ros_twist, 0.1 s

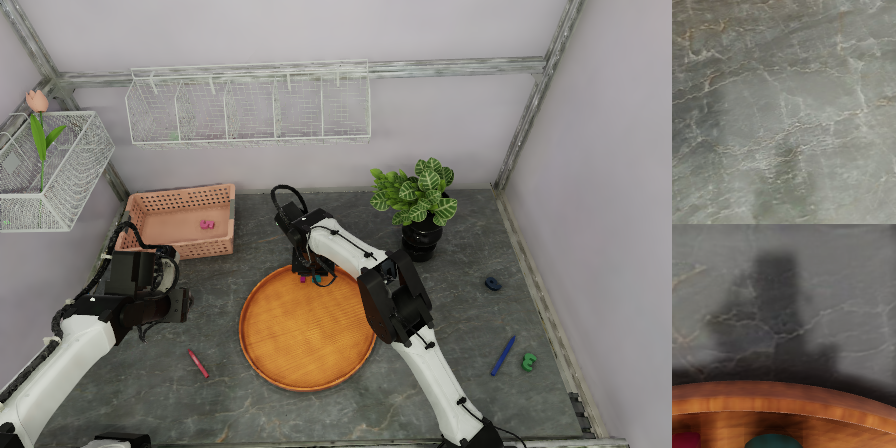R 439 -16 25, 24 -3 -97, -4 -100 2, 23. L 306 274 131, 56 -6 -83, -11 -99 0, 52. Camera -121 -68 876, 64 0 -76, -2 -100 -2

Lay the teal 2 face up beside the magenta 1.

right_twist: {linear: {x: -0.004, y: 0.008, z: -0.009}, angular: {x: -0.01, y: -0.02, z: -0.03}}
right_gripper: {position: 0.021}
left_twist: {linear: {x: 0.000, y: 0.000, z: 0.000}, angular: {x: 0.00, y: 0.00, z: 0.00}}
left_gripper: {position: 0.052}
